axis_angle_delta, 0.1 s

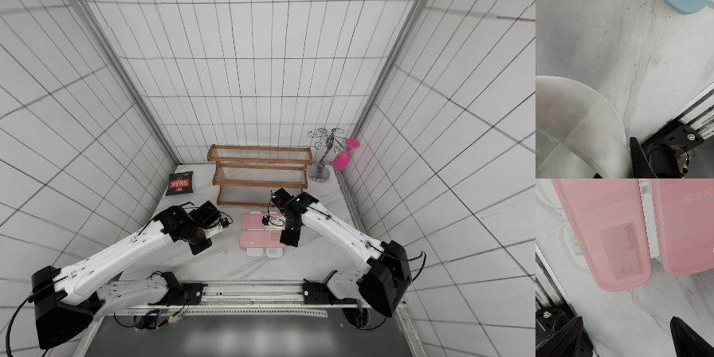R 194 -151 143, 3 2 -100, 97 -25 2, 81. L 160 197 150, 13 10 -99, -83 -54 -17, 10. Camera -55 -59 791, 65 0 -76, 0 -100 0

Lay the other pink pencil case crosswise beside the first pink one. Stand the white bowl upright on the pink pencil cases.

right position: -1.7 -8.6 -0.6; rotation: -0.08 0.09 -0.99 18.7; gripper: 8.0
left position: 0.6 -7.2 0.4; rotation: 0.00 0.02 -1.00 16.9; gripper: 0.0
